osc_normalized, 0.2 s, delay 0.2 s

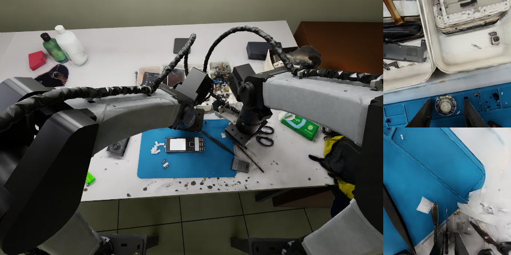R 301 -125 14, 0 0 -100, 68 -73 0, 15. L 357 35 17, 40 -5 -92, -14 -99 -1, 41. Camera 54 14 552, 47 1 -88, 2 -100 0

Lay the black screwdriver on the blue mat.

[-0.003, 0.002, -0.002, 0.000, 0.000, 0.000, 1.00, 0.000, 0.000, 0.000, 0.000, 0.000, 0.000, 1.00]
